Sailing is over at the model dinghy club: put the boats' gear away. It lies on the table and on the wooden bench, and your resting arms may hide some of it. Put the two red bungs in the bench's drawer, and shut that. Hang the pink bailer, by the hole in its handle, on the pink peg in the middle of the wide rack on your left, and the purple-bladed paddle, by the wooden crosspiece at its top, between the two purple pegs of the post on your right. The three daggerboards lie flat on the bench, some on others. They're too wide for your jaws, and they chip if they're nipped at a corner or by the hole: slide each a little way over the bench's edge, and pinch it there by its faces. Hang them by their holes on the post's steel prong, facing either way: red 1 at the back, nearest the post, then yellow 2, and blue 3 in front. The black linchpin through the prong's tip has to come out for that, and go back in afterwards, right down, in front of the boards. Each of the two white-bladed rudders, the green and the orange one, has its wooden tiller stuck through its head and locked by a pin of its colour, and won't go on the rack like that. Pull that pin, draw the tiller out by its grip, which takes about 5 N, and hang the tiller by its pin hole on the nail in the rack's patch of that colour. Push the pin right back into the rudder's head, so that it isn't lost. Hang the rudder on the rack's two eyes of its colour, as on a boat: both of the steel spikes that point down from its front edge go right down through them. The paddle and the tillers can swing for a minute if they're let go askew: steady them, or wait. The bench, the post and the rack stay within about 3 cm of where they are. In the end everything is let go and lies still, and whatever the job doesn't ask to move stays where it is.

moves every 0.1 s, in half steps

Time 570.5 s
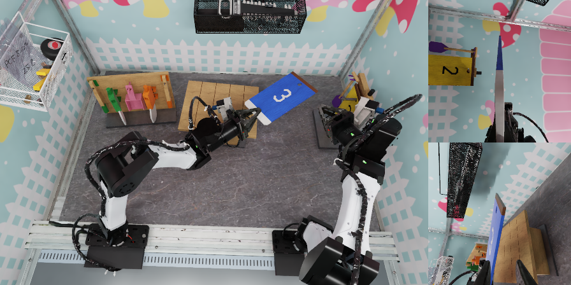C561 R576658367463521591542591496025 L536667373585483551478402504004

R474468493497492518500 L526460495507520488496
R476468493499492516500 L522460497507516488496
R478470495499494514500 L518462497507514488496
R480474495499494512500 L514462495508512490496
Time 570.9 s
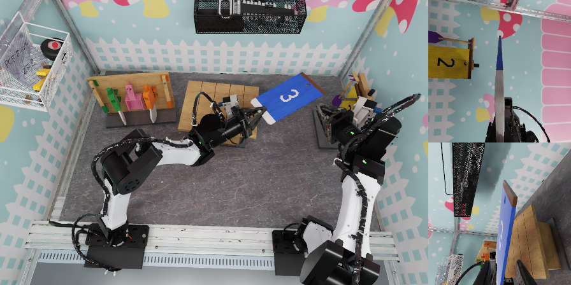C561 R574656366460520590535594495025 L540666373588482544477403506004

R480474497498494510500 L512460495508512490496
R482472497500494510500 L512460497508510490496
R482474497500494508500 L512462497506510490496
R486476497502494506500 L508466498506506490496
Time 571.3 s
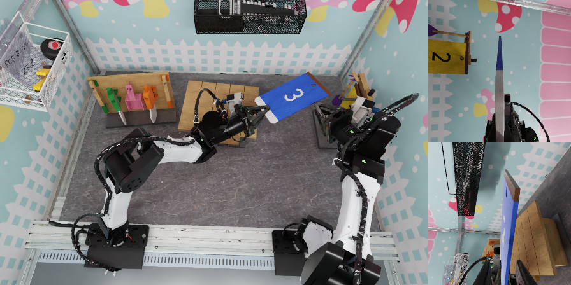C561 R573654366458519589531595494025 L542664373590480539476403506004

R488478497502496504500 L502470498506504490496
R490478496 L498472498506502492496
R490478496 L498470500506500492496
R492480498 L496468500506500490496
